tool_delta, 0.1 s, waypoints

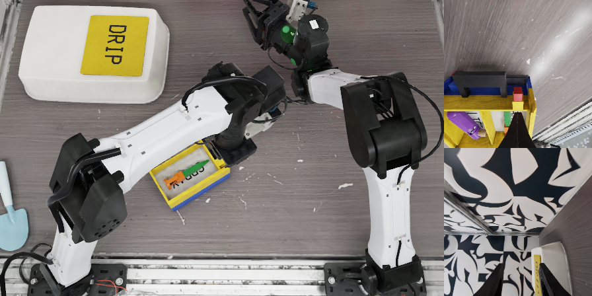R 49 708 580, -68 0 74, 1 100 1, 40. L -6 743 250, -7 100 -4, 55 0 -83, 0. Camera 851, -2 94 33, 100 2 0

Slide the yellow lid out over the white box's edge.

R500500500501501501501 L499499490501499500500
